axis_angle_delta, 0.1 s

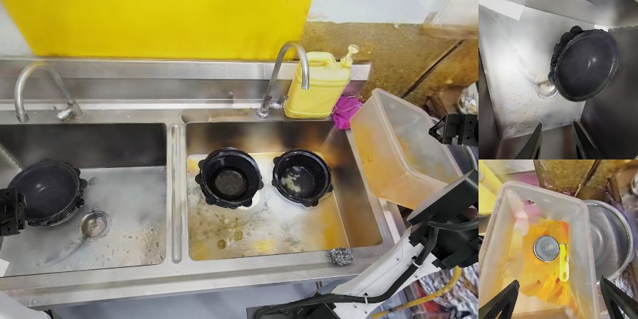R 350 -600 485, 58 -7 -81, -13 -99 -1, 91. L 308 400 242, 32 1 -95, 94 12 32, 33. Camera -17 -1 1000, 51 -16 -84, -11 -99 12

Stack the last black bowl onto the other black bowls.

right position: 0.0 0.0 0.0; gripper: 9.2
left position: -0.7 0.1 0.4; rotation: 0.68 -0.33 -0.66 1.5; gripper: 3.4
